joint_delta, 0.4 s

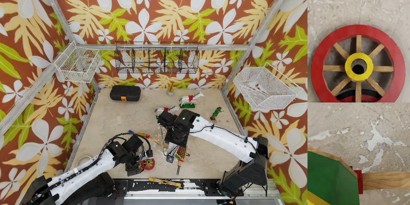R joints 55 99 91 -81 -3 -104, 178 -40 160, -3 5 -100, 36 93 4, 5. L joints -44 61 35 -52 9 35, 117 155 57, 3 -26 -96, -98 -18 2, 92. Camera -50 65 799, 63 0 -78, 0 -100 0

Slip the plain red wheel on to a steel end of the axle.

R501502502500500502495 L530531498570612608499
